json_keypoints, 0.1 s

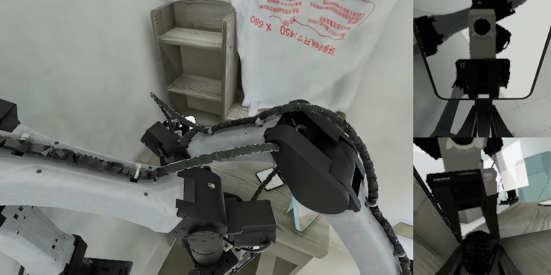R 316 140 28, 55 23 -80, 29 -95 -7, 39. L 40 21 63, 0 -1 -100, -77 -63 1, 17. Camera -87 -4 555, 70 9 -71, 8 -100 -4
{"right": {"points": [249.6, 112.7, 123.6, 307.4, 168.4, 29.7, 324.8, 111.7, 25.5]}, "left": {"points": [40.1, 22.0, 182.5, 25.5, 9.7, 62.6, 53.9, 32.9, 62.4]}}

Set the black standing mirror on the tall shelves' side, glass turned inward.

{"right": {"points": [253.1, 108.8, 107.1, 324.1, 136.6, 13.9, 328.7, 117.2, 13.7]}, "left": {"points": [40.1, 22.2, 182.4, 31.9, 15.3, 62.5, 47.4, 27.9, 62.4]}}
